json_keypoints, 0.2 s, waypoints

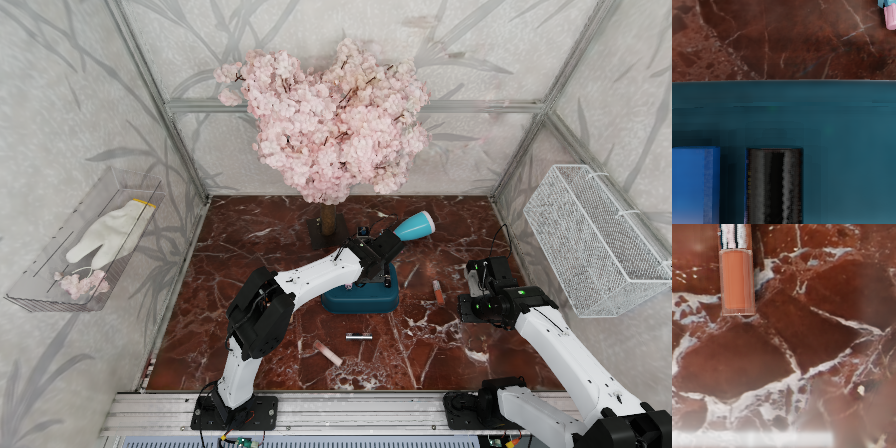R 220 -287 115, 35 -1 -94, -1 -100 0, 38. L 338 -14 115, 47 -1 -88, 0 -100 1, 19. Camera -117 60 889, 63 0 -77, 0 -100 0
{"right": {"points": [178.0, -286.0, 227.7, 220.0, -257.7, 115.1, 219.5, -315.9, 115.3]}, "left": {"points": [281.3, -12.3, 221.1, 337.7, -33.3, 115.4, 337.8, 5.9, 114.9]}}

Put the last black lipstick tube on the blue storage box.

{"right": {"points": [177.9, -285.9, 227.7, 220.1, -257.6, 115.1, 219.5, -316.0, 115.3]}, "left": {"points": [283.0, -12.8, 198.5, 338.5, -30.5, 92.2, 338.6, 3.9, 92.1]}}
